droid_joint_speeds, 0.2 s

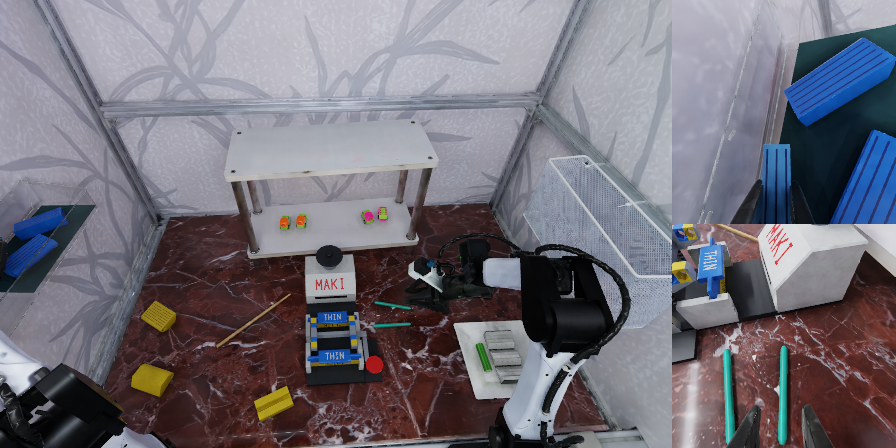R joints -5 109 58 -23 -55 -72, 359 -194 63, 20 81 -55, 97 -25 -2, 25. L joints 53 88 109 -63 18 45, 281 579 386, 69 36 -63, 13 -91 -38, 17. Camera -116 22 828, 70 -4 -72, -6 -100 0

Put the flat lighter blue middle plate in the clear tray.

[0.20, 0.01, 0.16, -0.19, 0.25, 0.20, 0.70, -0.01, -0.01, 0.00, 0.01, 0.00, -0.02, 0.67]
